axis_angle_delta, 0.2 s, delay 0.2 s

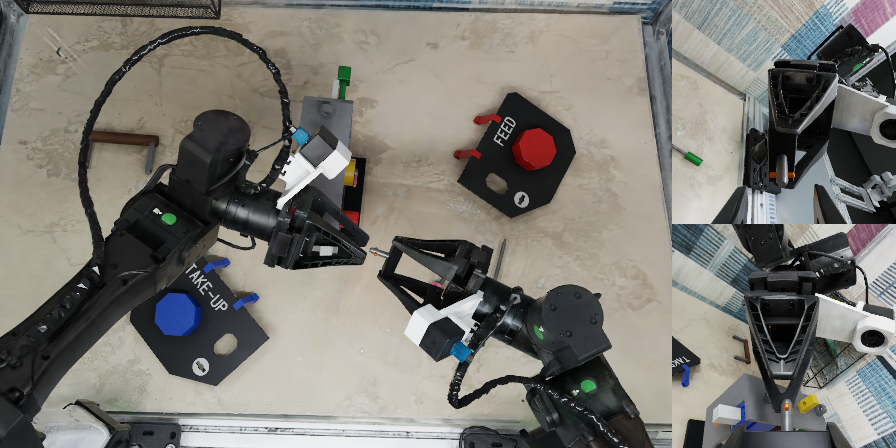R 211 -80 307, 43 90 -2, 65 -29 71, 45. L 228 -30 307, -29 -95 -13, -69 11 71, 35. Camera 33 -11 1002, 30 0 -95, 3 -100 1

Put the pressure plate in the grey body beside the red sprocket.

right gripper: 0.0
left position: -0.5 -2.3 0.1; rotation: 0.25 -0.95 0.21 2.4; gripper: 3.5
